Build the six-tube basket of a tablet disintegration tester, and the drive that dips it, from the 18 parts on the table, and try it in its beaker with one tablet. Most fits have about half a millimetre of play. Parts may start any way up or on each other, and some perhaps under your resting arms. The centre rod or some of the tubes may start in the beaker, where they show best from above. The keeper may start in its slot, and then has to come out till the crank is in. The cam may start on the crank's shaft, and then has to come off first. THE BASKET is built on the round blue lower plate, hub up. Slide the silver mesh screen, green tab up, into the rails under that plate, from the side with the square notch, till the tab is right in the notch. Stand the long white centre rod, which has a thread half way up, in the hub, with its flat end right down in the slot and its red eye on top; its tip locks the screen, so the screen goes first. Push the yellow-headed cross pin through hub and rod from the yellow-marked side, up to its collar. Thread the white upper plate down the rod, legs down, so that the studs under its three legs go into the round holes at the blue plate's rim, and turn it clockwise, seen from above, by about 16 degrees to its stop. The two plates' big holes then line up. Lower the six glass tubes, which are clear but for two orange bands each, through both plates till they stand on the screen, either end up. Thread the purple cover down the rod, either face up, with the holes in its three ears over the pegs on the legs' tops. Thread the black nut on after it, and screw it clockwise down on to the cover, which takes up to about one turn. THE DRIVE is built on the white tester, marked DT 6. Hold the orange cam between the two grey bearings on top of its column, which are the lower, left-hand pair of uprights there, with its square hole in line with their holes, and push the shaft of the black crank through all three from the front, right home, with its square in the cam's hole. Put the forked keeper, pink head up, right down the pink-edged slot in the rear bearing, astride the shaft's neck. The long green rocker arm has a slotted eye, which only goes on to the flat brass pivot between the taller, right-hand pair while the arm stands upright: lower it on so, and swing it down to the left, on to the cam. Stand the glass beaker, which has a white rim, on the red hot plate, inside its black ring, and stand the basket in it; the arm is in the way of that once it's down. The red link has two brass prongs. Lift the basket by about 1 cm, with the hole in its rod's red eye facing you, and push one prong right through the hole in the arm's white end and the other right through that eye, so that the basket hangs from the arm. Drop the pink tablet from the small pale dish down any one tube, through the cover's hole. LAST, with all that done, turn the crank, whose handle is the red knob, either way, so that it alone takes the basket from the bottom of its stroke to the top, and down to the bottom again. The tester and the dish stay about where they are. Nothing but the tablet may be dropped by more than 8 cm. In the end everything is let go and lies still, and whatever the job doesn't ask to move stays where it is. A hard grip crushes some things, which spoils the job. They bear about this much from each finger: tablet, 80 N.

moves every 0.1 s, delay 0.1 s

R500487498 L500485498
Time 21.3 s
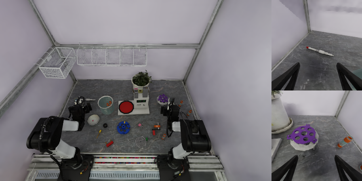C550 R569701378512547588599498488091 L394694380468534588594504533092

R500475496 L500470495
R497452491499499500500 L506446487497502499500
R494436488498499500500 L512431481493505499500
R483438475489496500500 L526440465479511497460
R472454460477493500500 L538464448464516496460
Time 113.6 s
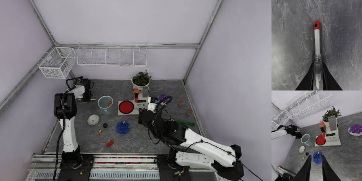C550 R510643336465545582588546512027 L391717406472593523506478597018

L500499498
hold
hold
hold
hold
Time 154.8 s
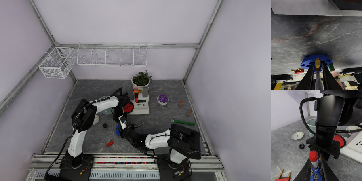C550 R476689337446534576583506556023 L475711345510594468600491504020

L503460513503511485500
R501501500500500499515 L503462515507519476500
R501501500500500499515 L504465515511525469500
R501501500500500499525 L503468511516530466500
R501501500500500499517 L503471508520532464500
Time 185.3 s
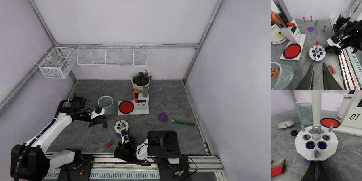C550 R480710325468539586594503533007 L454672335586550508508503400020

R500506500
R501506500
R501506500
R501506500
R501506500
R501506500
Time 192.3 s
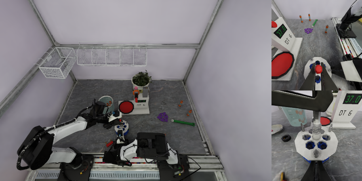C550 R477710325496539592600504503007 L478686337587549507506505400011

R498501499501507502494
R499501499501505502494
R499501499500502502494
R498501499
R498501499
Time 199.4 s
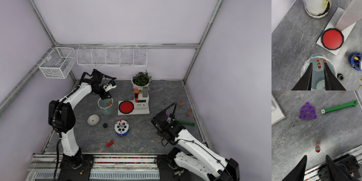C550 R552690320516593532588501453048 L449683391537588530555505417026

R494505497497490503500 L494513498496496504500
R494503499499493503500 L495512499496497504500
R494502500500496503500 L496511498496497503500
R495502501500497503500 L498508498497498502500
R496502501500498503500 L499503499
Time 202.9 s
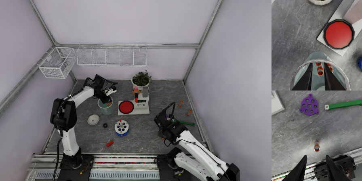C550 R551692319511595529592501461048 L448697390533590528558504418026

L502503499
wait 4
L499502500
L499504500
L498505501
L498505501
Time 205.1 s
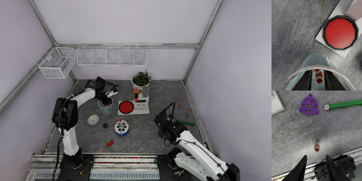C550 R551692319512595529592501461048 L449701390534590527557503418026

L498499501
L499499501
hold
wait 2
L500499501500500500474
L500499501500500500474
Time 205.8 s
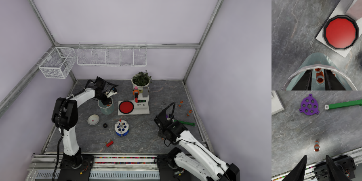C550 R551692319512595529592501461048 L448701390533590527557503418019

L500499501500500500482
L500499501500500500482
L500499501500500500482
hold
hold
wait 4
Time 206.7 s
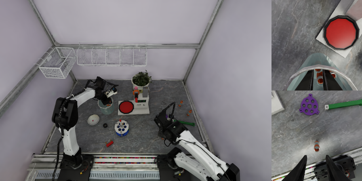C550 R551692319512595529592501461048 L448701390533590527557503418019

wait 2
L500493499
L500486499
L500480499
L499477498
L499475496
L499472495
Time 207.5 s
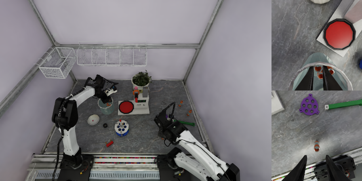C550 R551692319512595529592501461048 L448696391533591526557503418019

L499462495
L499453494
L499444494
L498442491
L501445484501503500490
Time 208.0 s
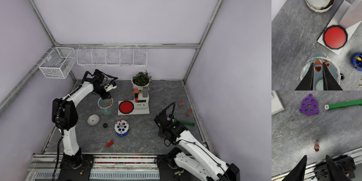C550 R551692319512595529592501461048 L448684393533590527557503418019

L504449479500506501490
L515467459499519502490
L527482441499533503490
L536497424498544504490
L541502418499550503490
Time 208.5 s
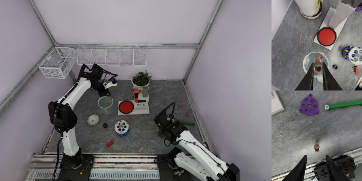C550 R551692319512595529592501461048 L452672384536591521541505409019

L540503418500552501490
L538503420501553499490
L535501424501551498490
L533501428501548497490
L524506442501538496490
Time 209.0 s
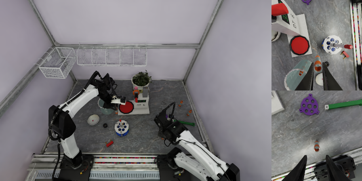C550 R551692319512595529592501461048 L471675354539592492472504404019

L515511454500528496490
L506516471500517497490
L502518485501509497490
L502511492502505497490
L503502494502503497490
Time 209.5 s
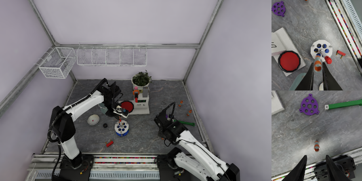C550 R551692319512595529592501461048 L474683343537591481451502413019

L503496494502502497490
L502495493501502498490
L501495492
L501495491
L500496492
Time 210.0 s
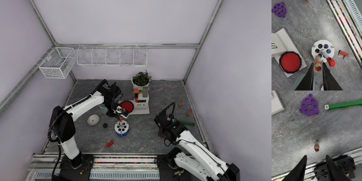C550 R551692319512595529592501461048 L474683344538591483450505414019

L500497494
L501499496
L500501498
hold
hold
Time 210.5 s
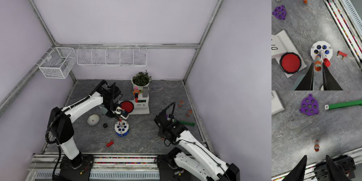C550 R551692319512595529592501461048 L474682342539590482449505414019

hold
L499505497499501501490
L498510495499502501490
L498509496
L500505499
L502500502
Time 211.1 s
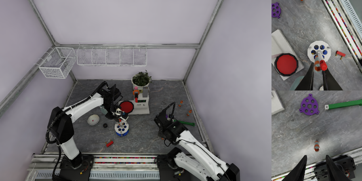C550 R551692319512595529592501461048 L473685340537591480448502415019

L502499502
L501499502
L501499502
L501499502
hold
hold
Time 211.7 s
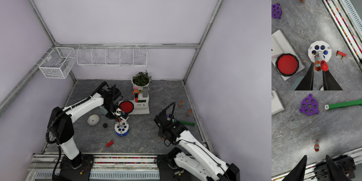C550 R551692319512595529592501461048 L474685341538591480447504415019

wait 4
L499500502
L498501503500499501490
L498501503
L499501503
L499501502
L499501502
L499501502
L499501502
L499501502
L499501502
L500501502
L500501502
L499501501
L499502501
L499503500
L499503500
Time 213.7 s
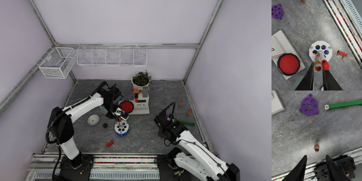C550 R551692319512595529592501461048 L474684341538591481447505415019

L499503499
L499502499
L499502499
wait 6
L500501499
L501501497
L501501497
L501501497
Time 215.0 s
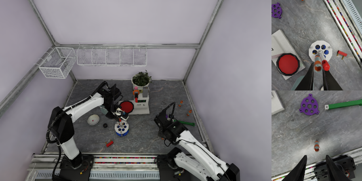C550 R551692319512595529592501461048 L474685341537591481448504415019

L501501498
L501501498
hold
hold
hold
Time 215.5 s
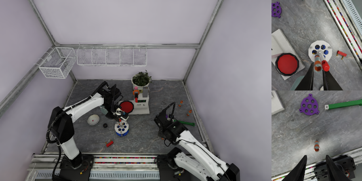C550 R551692319512595529592501461048 L474685341537591481448503415019

hold
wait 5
L500502501
L500505500
L500506500
L500507500
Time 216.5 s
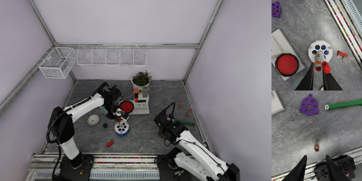C550 R551692319512595529592501461048 L474686341537591481448504415019

L500508500
L500507500
L500508500
L500508500
L500508500
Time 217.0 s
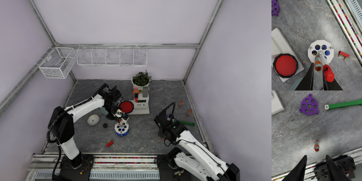C550 R551692319512595529592501461048 L474689341537591482448504415019

L500508500
L500509500
L500509500
L501510500
L501510500
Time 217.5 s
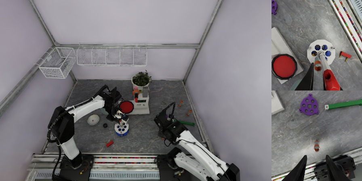C550 R551692319512595529592501461048 L474692341537591482448505415019

L501510500
L500511500
L500512500
L500512500
L500512500
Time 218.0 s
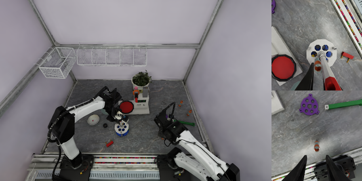C550 R551692319512595529592501461048 L474695341538591483448505415019

L501512500
L500512500
L500509500
L500506500
L500505500
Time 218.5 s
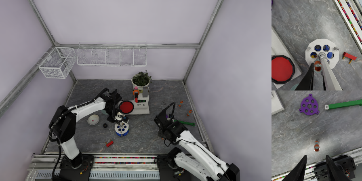C550 R551692319512595529592501461048 L474697341537591482448505415019

L500504499
L500504500
L500504500
L500504499
L501502499
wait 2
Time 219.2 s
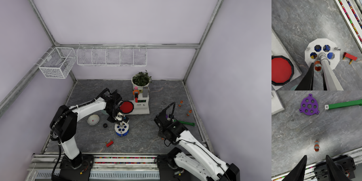C550 R551692319512595529592501461048 L474698341537591482448504415019

L500499499499501499514
L500499499499501499507
L501499498499501499506
hold
hold
hold
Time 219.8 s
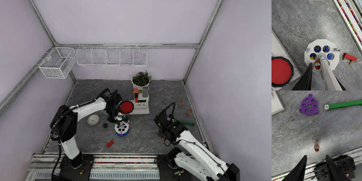C550 R551692319512595529592501461048 L474698341538591481447504415026

hold
hold
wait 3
R501509502
R503517504
R503522504
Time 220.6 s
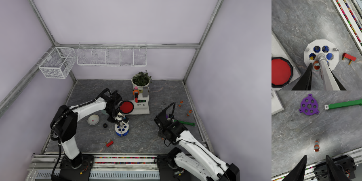C550 R552694319513595528592500460048 L474698341537591480447503415026

R500520505
R496515506501498502500
R495513507502498502500
R495509505
R496506503
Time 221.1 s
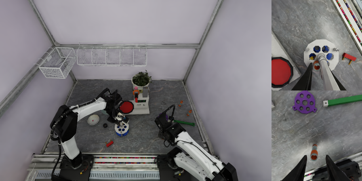C550 R553700320513595529591499459048 L474698341537591480447503415026

R496503503
R497503502
R497503501
R498503500
R498502500
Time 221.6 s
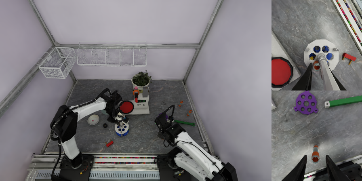C550 R552700320513595530592501460048 L474698341537591480447503415026

R498502500
hold
hold
hold
hold
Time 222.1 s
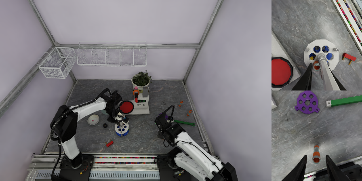C550 R552701321511595530592501461048 L474698341537591480447503415026

hold
R500500499500500500460
R500500499500500500460
R500500499499500500472
R501500499499500500482
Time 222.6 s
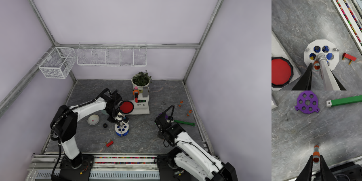C550 R552701321511595530592501461019 L474698341538591480447503415026

R500500499499500500482
R500499500500500500482
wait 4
R498487500499498500490 L497488502
R496474500499497500490 L494476503
R481470505496483499490 L486470515500497500500
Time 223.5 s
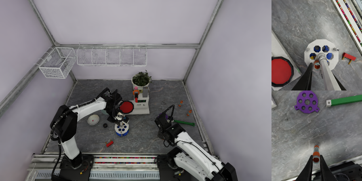C550 R552699320511595529592501462019 L474696342538591481447504415026

R467474509494470498490 L477470524500495500500
R456484509491458496490 L466475540499491501500
R452487509490452496490 L460481549497489501500
R449485511491449498490 L458490555496488502500
R447482512493447500490 L457496554494489501500
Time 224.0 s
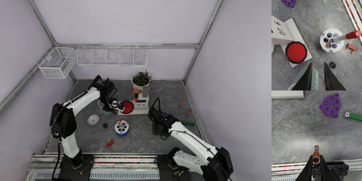C550 R538691325504598520600494507019 L463683362541591491460509409026

R445482511494446502490 L463503545494491501500
R445483509494445502490 L468507538495492500500
R445483509494444503490 L478514523495495500500
R445483509495443504490 L486517515496497500500
R446484507496443505490 L494514506496499499500
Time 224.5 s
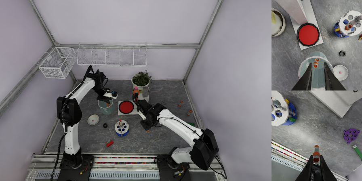C550 R518685333493599511575498566019 L451685380541591494472507404026

R446484505497442506490 L498510502497500499500
R446484504498442507490 L499506501
R446484504498443508490 L499504500
R447484503498443510490 L499504500
R447484502498443511490 L499505500
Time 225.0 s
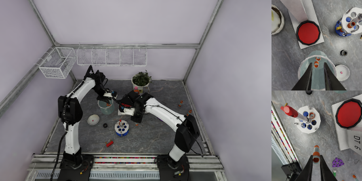C550 R497679341481598501517502598019 L451686381541591493472506404026

R452485499499446511490 L499505499
R455486497499449511490 L500503499
R468499492498460509490
R477511491497470507490
R489522488496482503490
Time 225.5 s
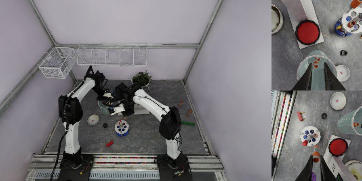C550 R481676345473596492464498593019 L450687381542591492472505404026

R492526490496489502490
R493521491497494502490
R492513493497496503490
R491505495498497503490
R492502494498498503490
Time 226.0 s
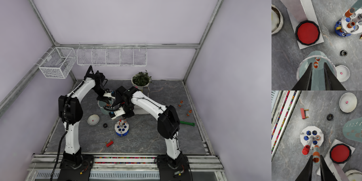C550 R481682344474596488457499590019 L450687381542590492472504404026

R493503493497498502490
R494503493497498502490
R495503494497498502490
R497503496
R499503498
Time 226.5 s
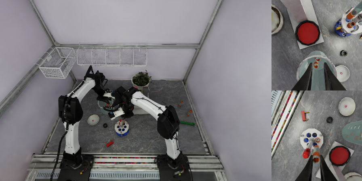C550 R479682343471595487455499589019 L450687381542590492472504404026

R500502499
hold
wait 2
R501503496499499499490
R501506493499497500490
R501506493499497500490
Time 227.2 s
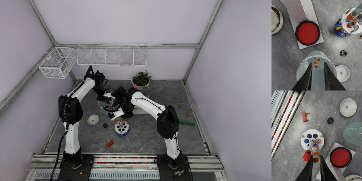C550 R479684342472595485454501589019 L450687381542590492472504404026

R500502496
R500498499
R500497499
R500497499
R500497499
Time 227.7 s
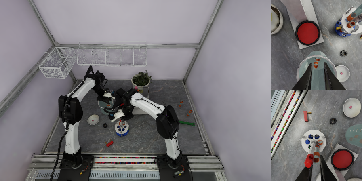C550 R479685341472595484452501588019 L450687381542590492472504404026

R500497499
R500497499
R500497499
R500497499
R500498499
R500498499
R500498499
R501498499
R501498499
R501498499
R501498499
R501498499
R500498499
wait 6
R501503502
R501506502
R501507502
R500510502
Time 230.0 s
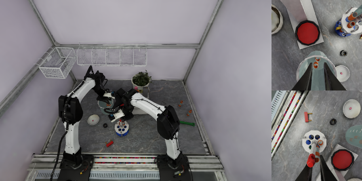C550 R479685341471594484452500588019 L450687380542590492472504404026

R500513502
R500515502
R500518503
R499521503
R499522503498501498490
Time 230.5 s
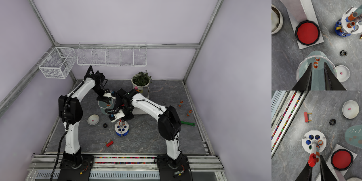C550 R480685340470594485452499588019 L450687380542590492472504404026

R500500500500500500490
hold
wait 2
R499500504498501499490
R499498507497502497490
R499499507497502497490
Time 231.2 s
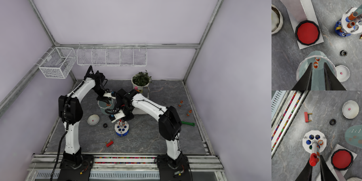C550 R480683340470594485452499588019 L450687380542590492472504404026

R498504506498501497490
R501510503497501497490
R500510504497501497490
R499509505498501498490
R498509505
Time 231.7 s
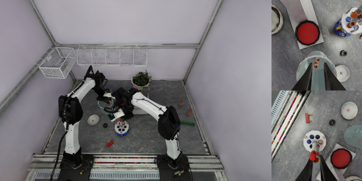C550 R479682340471594483452501588019 L450687380542590492472504404026

R499507505
R499503504
R500500504
R500499503
hold
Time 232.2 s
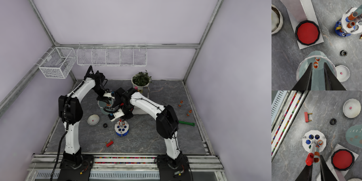C550 R479684341472594482453502588019 L450687380542590492472504404026

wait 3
R499501501
R499502501
R499503501
R500504501
R501505501
R501506501499501500490
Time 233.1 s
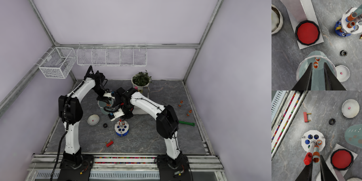C550 R479684342471594483453501588019 L450687380542590492472504404026

R502510500
R502513499
R503513498
R503514498
R503517497
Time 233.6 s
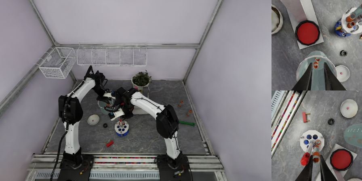C550 R479685343470594483454501589019 L450687380542590492472504404026

R500500500500500500490
hold
hold
hold
hold
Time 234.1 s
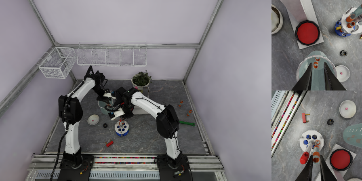C550 R479685343469594483454500589019 L450687380542590492472504404026

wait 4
R502498496500499498490
R503496491500498497490
R504497492500498497490
R503498493500499497490
R503498495
R503498496
R502498497
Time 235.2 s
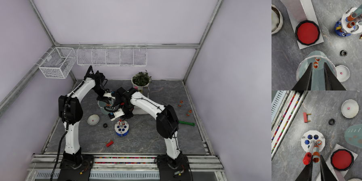C550 R479684342471594483453502588019 L450687380542590492472504404026

R502498497
R501498497
R501498498
R501497499
R501497500
